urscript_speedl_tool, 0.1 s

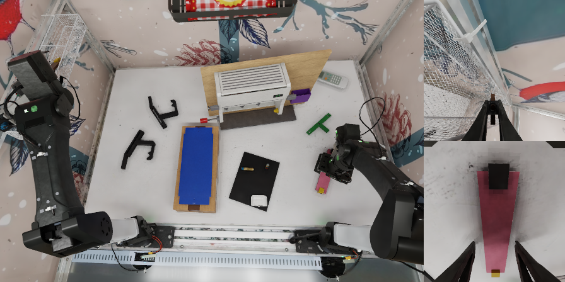R 347 838 220, 1 100 3, 90 0 -44, 62. L -521 470 360, -82 38 42, -25 -91 32, 16. Camera 853, -7 92 39, 100 8 0

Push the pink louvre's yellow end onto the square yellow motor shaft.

speedl(in_tool([0.000, 0.000, 0.000, -0.02, -0.01, 0.00]), a=5) # right
rq_move(85) # right
speedl(in_tool([0.000, -0.003, 0.001, 0.00, 0.00, 0.00]), a=5) # left
rq_move(230) # left
